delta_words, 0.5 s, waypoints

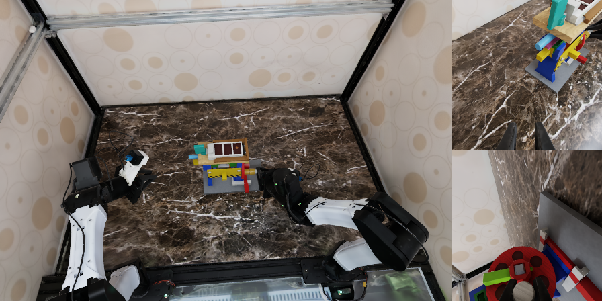R 121 836 449, -40 46 79, 1 87 -50, 15. L -233 726 376, 59 53 61, 72 0 -69, 19. Camera 927, 0 84 54, 100 0 0

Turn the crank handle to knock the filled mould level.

R left 11 up 26 away 14 tipaway 2 ccw 2 tipleft 2 close 2 L right 0 close 1
